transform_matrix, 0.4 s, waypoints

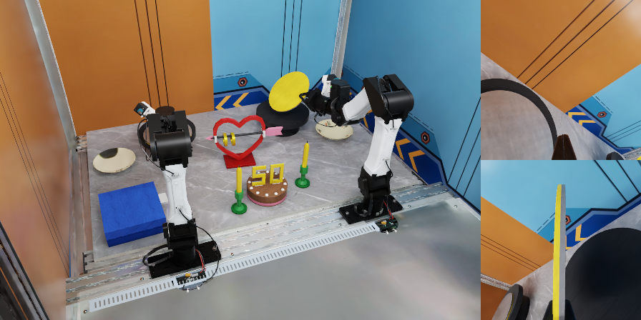R 456 -269 186, 94 30 -14, 10 -66 -75, 7. L 463 251 203, 99 -11 -8, -2 -69 73, 0. Camera -760 404 920, 75 -26 -60, -33 -94 0
right matrix: 0.313 0.099 0.945 0.456 -0.694 -0.655 0.299 -0.269 0.648 -0.749 -0.137 0.186; gripper: 0.007
left matrix: 0.135 -0.021 0.991 0.463 0.719 -0.686 -0.113 0.251 0.682 0.727 -0.078 0.203; gripper: 0.000

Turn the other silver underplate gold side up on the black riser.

right matrix: 0.299 -0.121 0.946 0.470 -0.954 -0.026 0.298 -0.270 -0.011 -0.992 -0.124 0.146; gripper: 0.000
left matrix: 0.123 0.121 0.985 0.475 0.992 -0.008 -0.123 0.251 -0.007 0.993 -0.121 0.145
